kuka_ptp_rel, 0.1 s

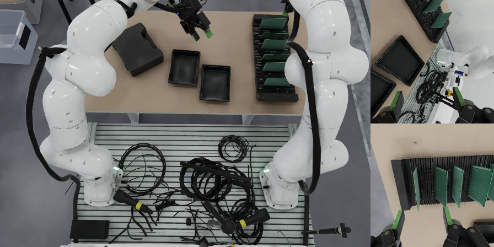R joints 14 29 -19 -74 9 101 88, 703 -410 193, -1 0 -100, -100 3 1, 65. L joints -15 26 -15 -80 -41 92 19, 490 -44 243, -49 -58 -65, -41 -50 76, 82. Camera -215 18 1148, 35 1 -94, 2 -100 -1

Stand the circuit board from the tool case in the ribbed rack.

R: PTP_REL {A1 0.18, A2 -0.74, A3 -0.08, A4 -0.40, A5 -0.22, A6 -0.38, A7 0.06}
R: GRIP(81.4)
